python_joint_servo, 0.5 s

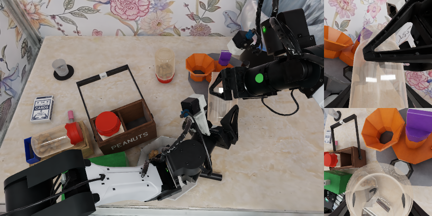R joints 17 88 89 -62 -21 10, 331 -138 246, 34 48 -81, 30 -87 -39, 72. L joints -67 112 58 58 -36 -31, 295 -131 213, 86 -50 6, -45 -71 54, 72. Camera 3 -1 710, 51 3 -86, 3 -100 -2
right.servo_j([0.301, 1.533, 1.557, -1.078, -0.361, 0.167])
right.gripper.move(0.072)
left.servo_j([-1.166, 1.949, 1.010, 1.005, -0.626, -0.548])
left.gripper.move(0.072)

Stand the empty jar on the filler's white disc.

right.servo_j([0.303, 1.529, 1.553, -1.078, -0.360, 0.168])
right.gripper.move(0.066)
left.servo_j([-1.167, 1.954, 1.013, 1.017, -0.627, -0.538])
left.gripper.move(0.091)
